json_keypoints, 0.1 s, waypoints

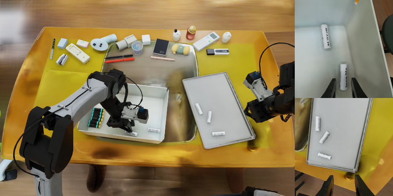R 288 -346 165, 28 10 -95, 33 -94 -1, 36. L 289 69 51, -37 -42 -83, -91 35 23, 26. Camera 36 21 818, 44 -3 -90, -6 -100 0
{"right": {"points": [254.2, -358.1, 279.3, 278.3, -319.4, 164.8, 296.7, -371.9, 164.5]}, "left": {"points": [333.9, 119.7, 150.5, 268.0, 77.1, 56.7, 310.0, 60.9, 46.0]}}

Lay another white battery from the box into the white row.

{"right": {"points": [254.0, -358.2, 279.5, 278.1, -319.4, 165.1, 296.5, -372.1, 164.7]}, "left": {"points": [334.6, 120.8, 148.3, 268.1, 78.0, 54.9, 311.0, 61.6, 43.9]}}
